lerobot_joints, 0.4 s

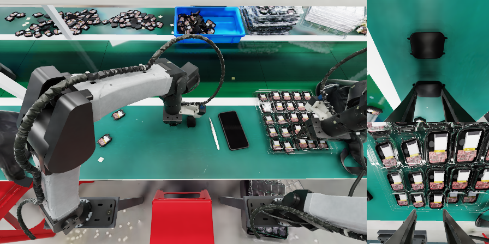R joints -31 89 57 -56 -3 -28, 229 -435 73, 5 3 -100, -4 -100 -3, 47. L joints -42 127 99 -62 0 48, 316 31 34, 0 1 -100, -100 0 0, 44. Camera 57 -2 562, 42 -1 -91, 0 -100 1
{"right_j1.pos": -30.6, "right_j2.pos": 88.9, "right_j3.pos": 56.7, "right_j4.pos": -56.2, "right_j5.pos": -2.6, "right_j6.pos": -28.3, "right_grip.pos": 51, "left_j1.pos": -41.7, "left_j2.pos": 127.2, "left_j3.pos": 98.7, "left_j4.pos": -61.9, "left_j5.pos": -0.4, "left_j6.pos": 48.3, "left_grip.pos": 47}

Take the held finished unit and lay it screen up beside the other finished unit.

{"right_j1.pos": -32.0, "right_j2.pos": 91.1, "right_j3.pos": 56.5, "right_j4.pos": -54.5, "right_j5.pos": 0.0, "right_j6.pos": -31.4, "right_grip.pos": 52, "left_j1.pos": -41.9, "left_j2.pos": 127.2, "left_j3.pos": 98.7, "left_j4.pos": -62.2, "left_j5.pos": -0.4, "left_j6.pos": 48.1, "left_grip.pos": 0}
